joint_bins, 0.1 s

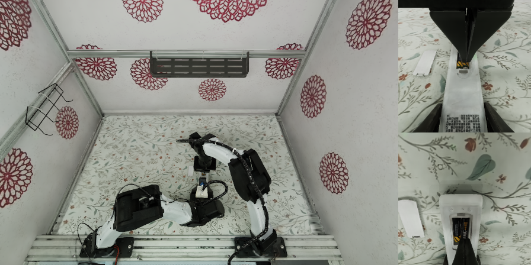R joints 34 119 88 -61 0 39, 322 -89 40, 2 -1 -100, -8 -100 1, 0. L joints -75 125 63 6 -58 -52, 247 -79 14, 90 -8 -44, -8 -100 1, 49. Camera -127 -62 887, 64 0 -77, 0 -100 0

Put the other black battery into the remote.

128 128 128 128 128 128 0 128 128 128 128 128 128 16
